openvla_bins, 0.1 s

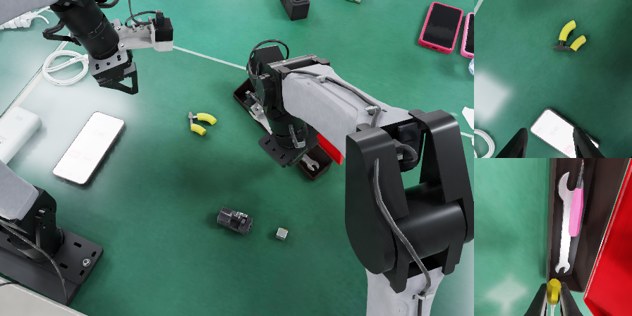R 116 -10 748, 26 35 90, 73 -68 6, 13. L -197 -147 722, 22 41 88, 29 84 -46, 49. Camera 696, 2 -51 -86

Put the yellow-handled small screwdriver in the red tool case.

128 128 128 128 128 128 0 128 128 128 128 128 128 136
